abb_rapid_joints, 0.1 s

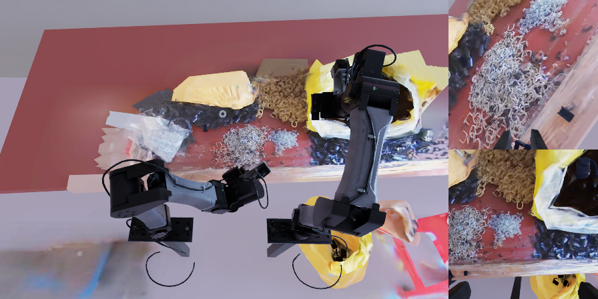R joints -13 76 99 -84 -5 -12, 276 -274 306, 48 -1 -88, 0 -100 1, 92. L joints -77 86 31 5 -45 -2, 191 -50 62, 79 -28 -54, -58 -62 -53, 19. Camera -179 13 939, 46 1 -89, 1 -100 0
T_ROB_R: MoveAbsJ [-12.7,76.3,99.1,-83.9,-5.0,-11.9], vmax, fine, tool0;
T_ROB_R: g_MoveTo 92.0;
T_ROB_L: MoveAbsJ [-77.4,85.8,31.4,4.6,-44.8,-1.9], vmax, fine, tool0;
T_ROB_L: g_MoveTo 18.7;

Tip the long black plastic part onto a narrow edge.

T_ROB_L: MoveAbsJ [-70.4,78.9,24.0,15.4,-27.3,1.6], vmax, fine, tool0;
T_ROB_L: g_MoveTo 22.0;
